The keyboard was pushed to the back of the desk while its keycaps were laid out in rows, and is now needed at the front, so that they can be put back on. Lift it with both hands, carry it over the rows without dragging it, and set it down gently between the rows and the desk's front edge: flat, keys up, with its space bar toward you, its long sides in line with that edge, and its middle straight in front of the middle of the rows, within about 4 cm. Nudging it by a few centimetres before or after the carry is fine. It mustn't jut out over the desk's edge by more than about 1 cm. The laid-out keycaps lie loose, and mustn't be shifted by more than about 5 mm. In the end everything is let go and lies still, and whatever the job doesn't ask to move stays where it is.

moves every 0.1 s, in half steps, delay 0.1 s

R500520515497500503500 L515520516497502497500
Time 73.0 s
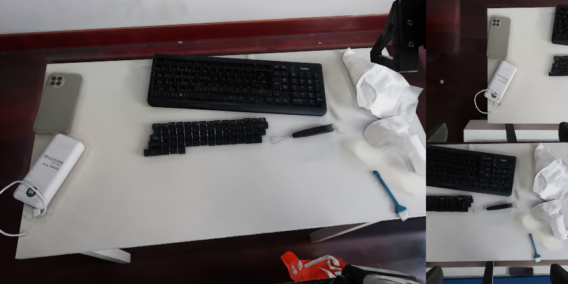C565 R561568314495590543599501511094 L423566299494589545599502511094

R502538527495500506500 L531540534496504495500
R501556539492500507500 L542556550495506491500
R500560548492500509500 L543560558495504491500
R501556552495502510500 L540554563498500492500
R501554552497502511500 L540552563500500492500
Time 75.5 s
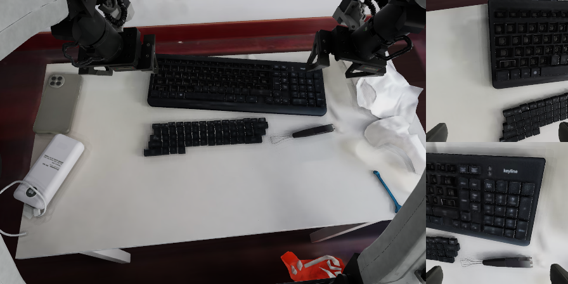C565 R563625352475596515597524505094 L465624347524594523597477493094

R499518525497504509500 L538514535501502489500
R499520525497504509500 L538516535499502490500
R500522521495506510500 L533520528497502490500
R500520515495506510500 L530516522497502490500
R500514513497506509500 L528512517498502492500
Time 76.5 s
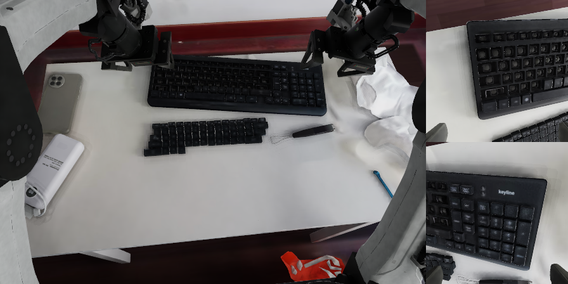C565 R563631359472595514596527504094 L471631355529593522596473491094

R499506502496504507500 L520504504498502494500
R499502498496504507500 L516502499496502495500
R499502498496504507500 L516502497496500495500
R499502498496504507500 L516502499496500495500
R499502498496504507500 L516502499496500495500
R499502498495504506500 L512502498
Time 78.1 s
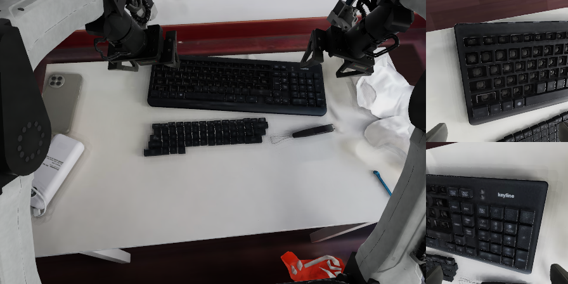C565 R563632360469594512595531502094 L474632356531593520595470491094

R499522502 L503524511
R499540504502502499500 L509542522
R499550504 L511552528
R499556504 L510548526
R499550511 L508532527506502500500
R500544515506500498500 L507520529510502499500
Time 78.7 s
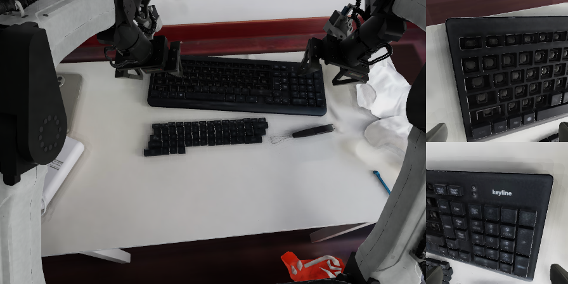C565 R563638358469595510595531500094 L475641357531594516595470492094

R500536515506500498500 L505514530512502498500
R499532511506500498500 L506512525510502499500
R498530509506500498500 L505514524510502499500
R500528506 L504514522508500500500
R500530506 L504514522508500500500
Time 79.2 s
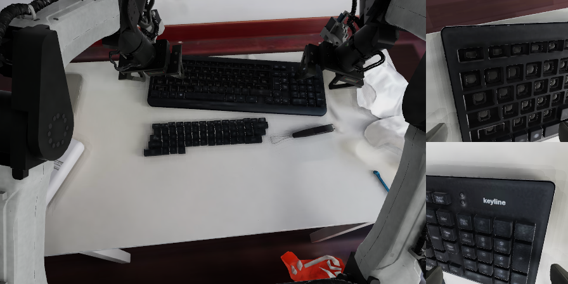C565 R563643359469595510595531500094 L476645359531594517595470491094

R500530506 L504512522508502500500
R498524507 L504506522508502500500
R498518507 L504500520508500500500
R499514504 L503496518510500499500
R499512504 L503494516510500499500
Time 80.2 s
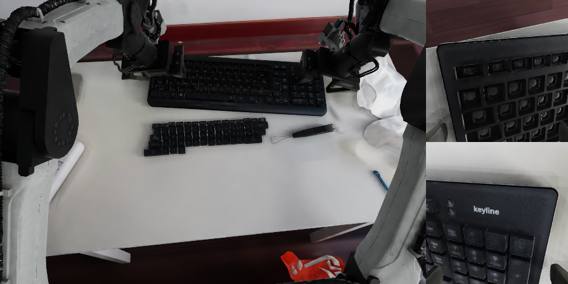C565 R563647360469594512595531500094 L476647362532593519595470490094

hold
hold
L499500496
L499500496
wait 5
R487498500501500502500 L510496499500502500500
R477498499 L522496497501502498500
R460494498500496508500 L541492496502506491500
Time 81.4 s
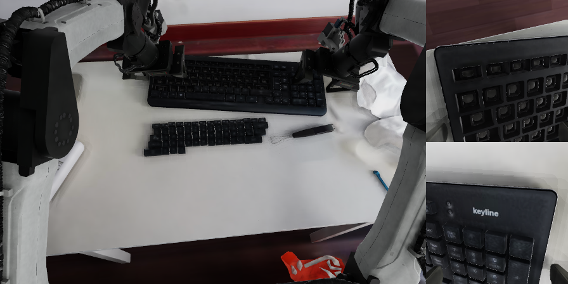C565 R563647360469594512595531500094 L477647362532593520595470490094

R444490500500492515500 L555488494502508487500
R426486497500488521500 L573480493502512479500
R415482494500488527500 L593476489502518472500
R423468500504490526500 L592458493506518471500
R425454506506490525500 L592440499508520472500
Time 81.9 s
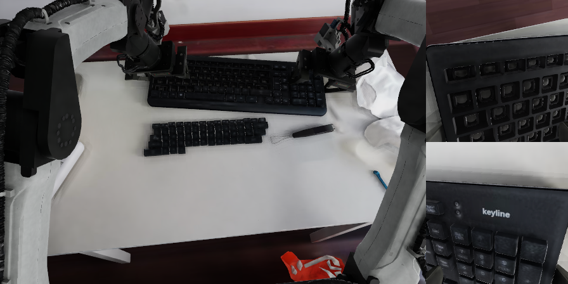C565 R561647360469594512595532500094 L478648362531593520595470490094

R425446506506490525500 L592434499508520472500
R425438506506490525500 L592426499508520472500
R425432506506490525500 L592420499508520472500
R425426506506488525500 L592414499510520472500
R425420506506488525500 L592412499510518472500
R425414508508488525500 L590406502512518471500
R426412510509488524500 L592400506512520471500
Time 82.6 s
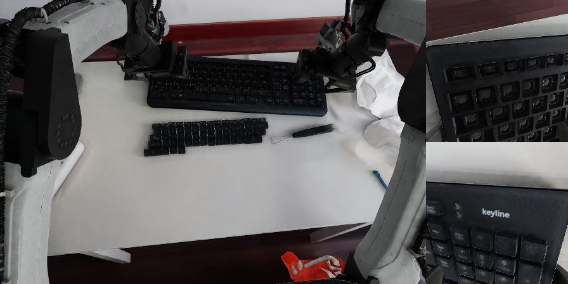C565 R561647359468594510595532500094 L478647361531594518595470491094

R426408510509488524500 L592392508514520471500
R426404512511488524500 L593388510516520470500
R424400512512488526500 L592394506516520470500
R426398512512490526500 L592392506514520471500
R426394512512490526500 L592386508516520470500
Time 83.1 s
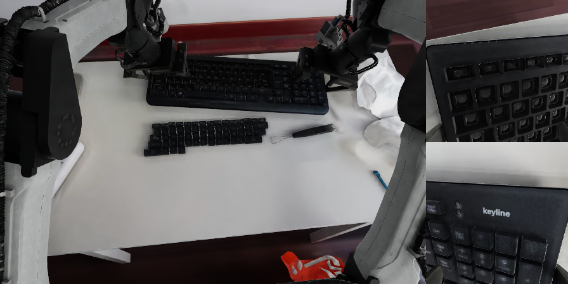C565 R561645359468594509595532499094 L478645360530594516595471492094

R425398514514488525500 L593388510518520470500
R425396508514488525500 L590396502516518470500
R423396502514488525500 L590394494516518470500
R420394491514488525500 L587392482515518468500
R418394479514486525500 L583392471515518468500
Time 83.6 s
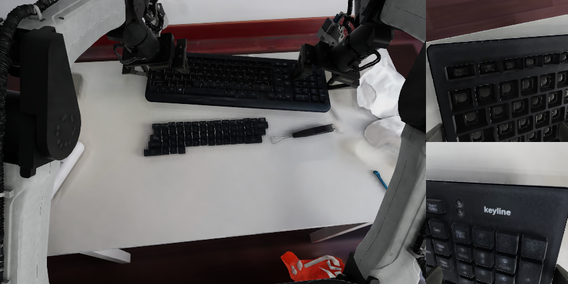C565 R561643359468594509595532499094 L478642361530594517595471492094

R413402461512486526500 L578400455515518468500
R410412452510484526500 L575408452517516468500
R408420444510484526500 L574414446519516467500
R406422445514482527500 L572414449521514466500
R404424443517482528500 L570416448523514466500
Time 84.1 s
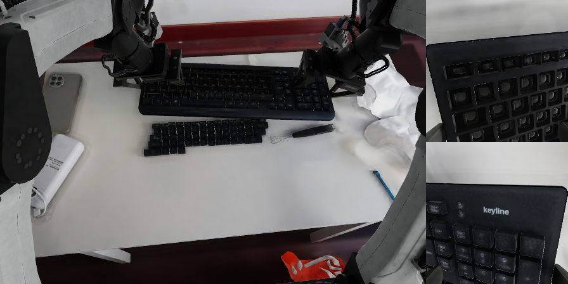C565 R559638350468594507595533499094 L476637349530594514595471494094

R401428442519480528500 L567418446525514465500
R400430440519480530500 L565422445526514463500
R400434438517478530500 L564424443526512463500
R407436461517480530500 L571426472526514463500
R406438459518480532500 L570426475526514461500
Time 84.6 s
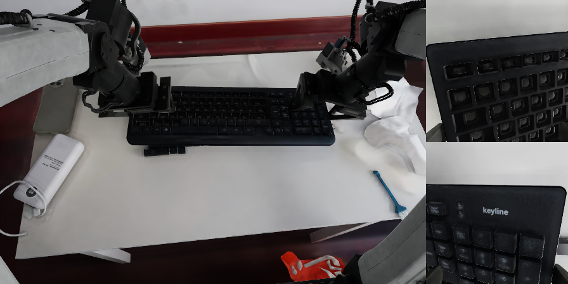C565 R555636333467594505595533500095 L472635329529594515596471497094

R404442452518480532500 L569428471526514461500
R406442453514480533500 L571432472524516461500
R403442448514478533500 L569428467523516460500
R402442444515478535500 L569430465525516459500
R405446449513478536500 L571432472525516457500
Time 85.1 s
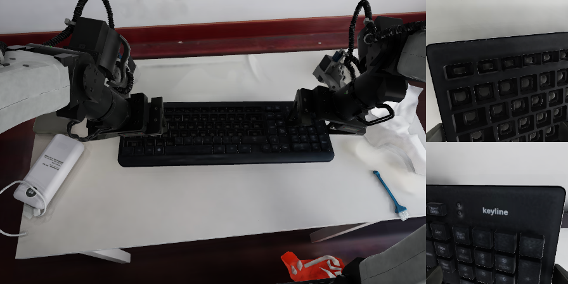C565 R552635323468594506595532503095 L469634317528594518596472498094

R404444443511478536500 L570432468523516458500
R401446442510478539500 L569432471524516455500
R398448426508478539500 L566434457524516455500
R397448422508478541500 L566432455524516455500
R401450428508480541500 L569434465526516455500
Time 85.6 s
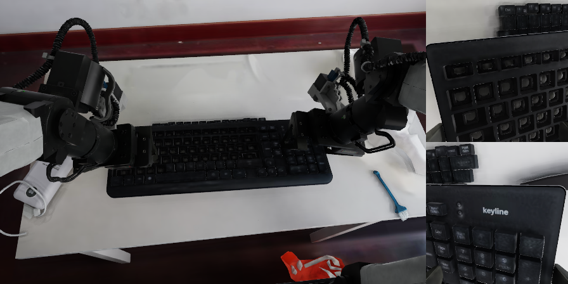C565 R549634311468595506595532507095 L466634302528594519596472501094

R403454433506480542500 L569436473525518453500
R405462443506482542500 L572446482523518453500
R407470449504482543500 L572452491523518453500
R411480460504484543500 L576462502522518454500
R414486472505486544500 L578468516523520453500
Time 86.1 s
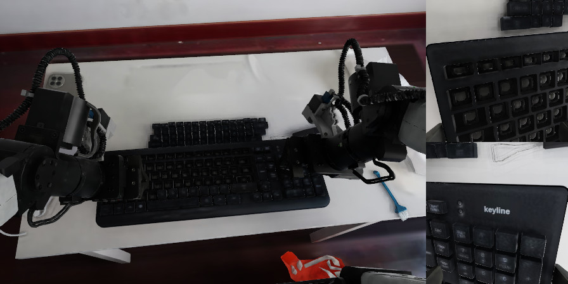C565 R546635301468595506594531510095 L463634291527594521596472503094

R416492486507486544500 L583474531526520455500
R419494495507488544500 L584478542528520454500
R420498499507488544500 L585480547528520454500
R420502499505488544500 L586484549526520455500
R420500497503488545500 L585480547525522453500
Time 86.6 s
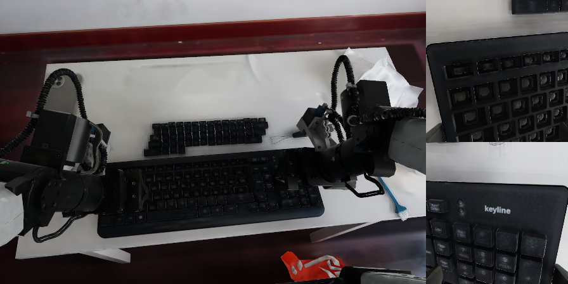C565 R545641298468595506594531512095 L463640288527594521596472504094

R420494497505488544500 L585474547526522455500
R420486497505488544500 L585468545525522453500
R421482495503488543500 L584464544523520453500
R432482496501490537500 L572468537519518461500
R443484498501492531500 L559472530515514468500
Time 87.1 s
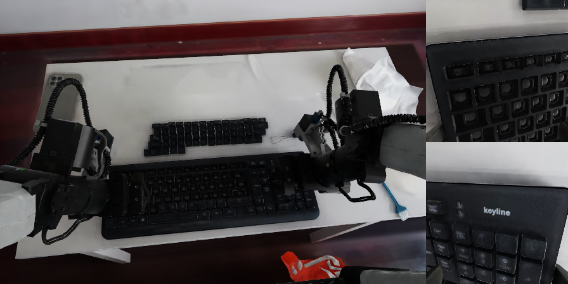C565 R545646298468595506594531512095 L463646288527594522596472504094

R459484502504492522500 L542478527511510476500
R473488506506494513500 L526484524510506484500
R475486508506494513500 L525484522510506484500
R486488510505496509500 L512486519509504489500
R495488512506496507500 L503490518508502491500
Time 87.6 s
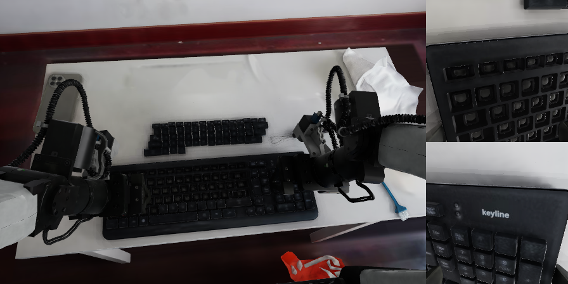C565 R545647298468595506594531512095 L463647288527594522596472504094

R502488514507496504500 L494490516507502494500
R507490517507496502500 L492492515507502496500
R509490516508496500500 L491494511506502498500
R513480517506496500500 L490484507506504498500
R515470516506496500500 L485474507506506498500
R513470517506496500500 L489476505506506498500
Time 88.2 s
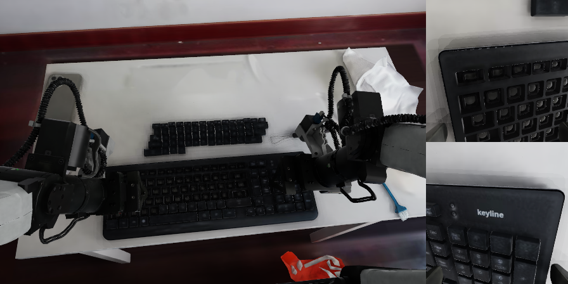C565 R547647298468595507595531511095 L461646289527593524596471506094

R508472514506494500500 L497480503503506497500
R503476510506494500500 L503484503501508498500
R503476510506494500500 L503486503501506496500
R503476511506496500500 L504486505501506498500
R503476511506496500500 L504484507503506497500
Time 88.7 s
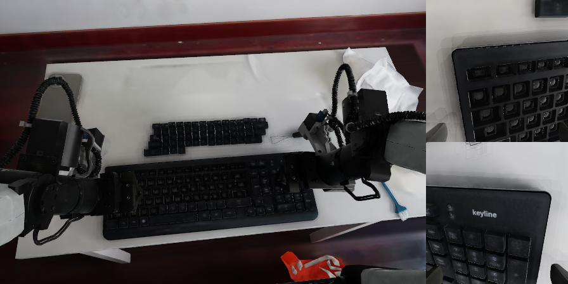C565 R548646299469595507595531512095 L459646288526593524596472505094

R502480512506496500500 L505484509503504497500
R500486508 L503486511505504496500
R499494502 L502492508
hold
hold
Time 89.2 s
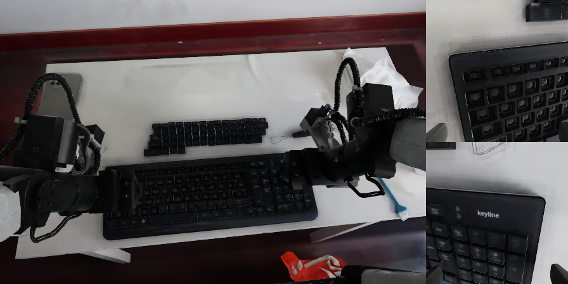C565 R548644300469595509594530514095 L460644289528593524595470503094

hold
hold
R502458499511500503500 L498458499507498502500
R505418496522500504500 L494418495513498502500
R509384489533500505500 L491384490522498504500
R506376479535498506500 L489380478522498504500
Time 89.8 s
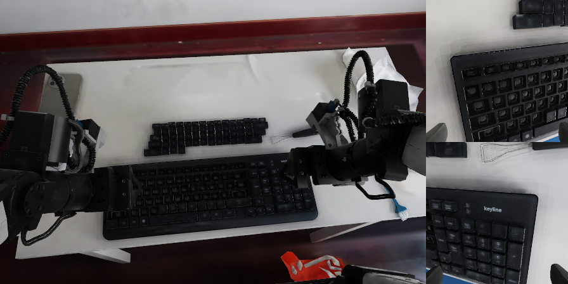C565 R549638300469594514594529515095 L460638290529591528595469501094

R502382466531496507500 L488392460516498506500
R500388458530496508500 L486400454513498509500
R495428468517494507500 L487440464503498510500
R491470478504494507500 L487480477497496509500
R488502487495494506500 L489514485490496509500
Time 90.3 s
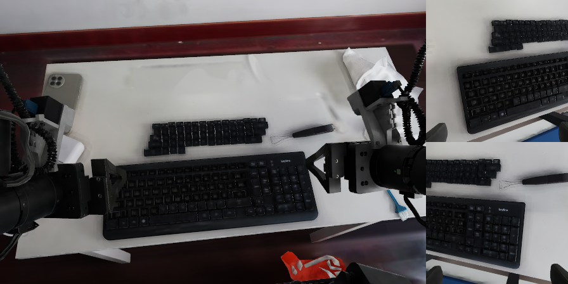C565 R552611297467585541594525522095 L459610287530582548595469494094

R492508494495496504500 L491518490492498507500
R496508501 L491514498493498506500
R497508503 L492512500495498506500
R497506503 L492510502498498507500
R499504504 L495506504
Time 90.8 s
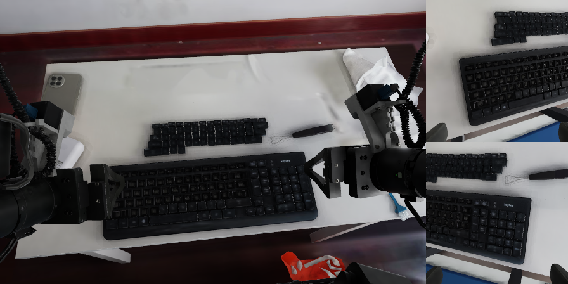C565 R551612295465585538593527523095 L459612285529585545595470495094

R499502504 L497504503
R499502504
hold
hold
hold
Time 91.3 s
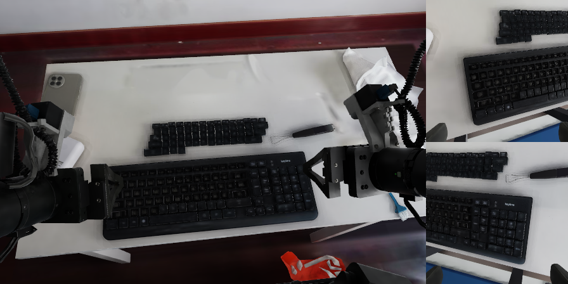C565 R551612295465586538593528523095 L458612285526586544596472496094

hold
hold
hold
hold
hold
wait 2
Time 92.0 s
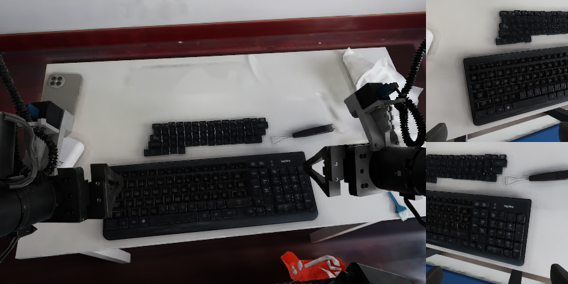C565 R551612296465585539593528524095 L458612285526585545596472496094

hold
hold
hold
hold
hold
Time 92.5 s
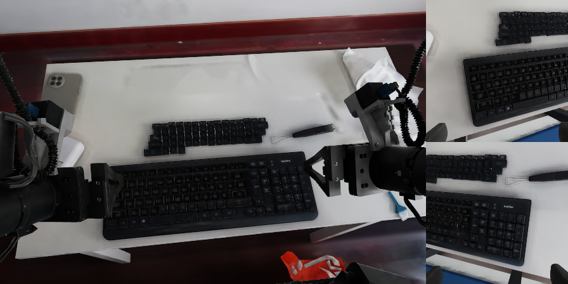C565 R551612296465585539593527524095 L458612285526585545596472496094

hold
hold
hold
hold
hold
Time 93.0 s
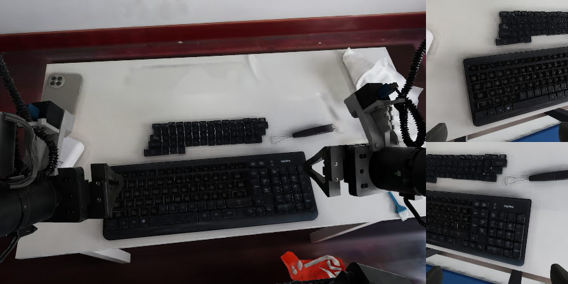C565 R551612296465585539593528524095 L458612285526585545596472496094

hold
hold
hold
hold
hold
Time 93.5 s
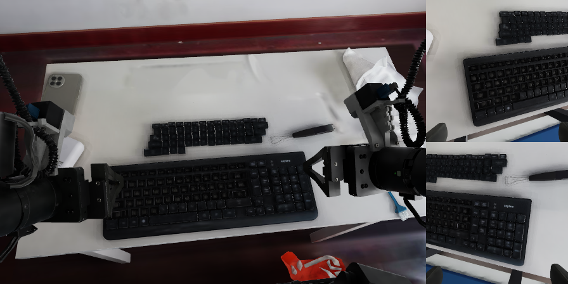C565 R551612296465585539593528524095 L458612285526585545596472496094

done
